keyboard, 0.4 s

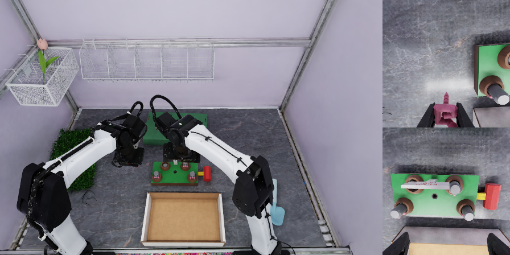R -35 713 449, -3 97 23, 100 3 -1, 86. L -226 752 454, 0 98 18, 100 2 -9, 23. Camera 864, 0 76 65, 100 0 0

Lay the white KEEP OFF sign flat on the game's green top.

R> a18 r2 w6 L> a15 s1 x11
